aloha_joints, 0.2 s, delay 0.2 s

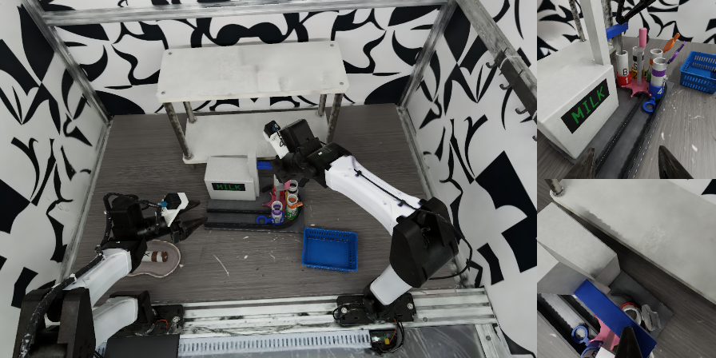R joints 32 91 74 -34 -1 -2, 361 -71 197, 52 36 -77, 57 -82 1, 0. L joints -2 64 16 19 59 29, 249 154 145, 43 -86 -26, -90 -43 -5, 53. Camera -144 -34 933, 53 -1 -85, -5 -100 -2
[-0.036, 1.116, 0.273, 0.325, 1.026, 0.505, 0.55, 0.557, 1.583, 1.292, -0.594, -0.023, -0.037, 0.00]

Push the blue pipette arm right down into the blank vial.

[-0.036, 1.116, 0.273, 0.325, 1.026, 0.505, 0.56, 0.555, 1.563, 1.482, -0.854, -0.024, -0.038, 0.42]
